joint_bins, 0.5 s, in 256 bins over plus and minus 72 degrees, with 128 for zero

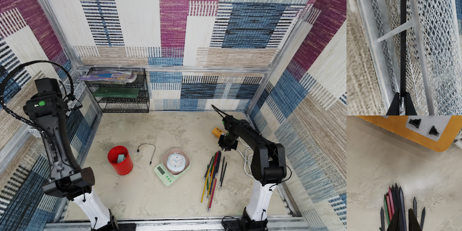R joints 3 116 91 -64 1 30, 388 -288 57, 1 -1 -100, -45 -89 0, 12. L joints 23 111 146 -83 -33 58, 352 560 391, 28 73 -62, -23 -58 -78, 7. Camera -70 57 872, 67 -4 -74, -3 -100 2

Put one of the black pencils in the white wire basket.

128 128 128 128 128 128 33 128 127 126 129 127 128 32
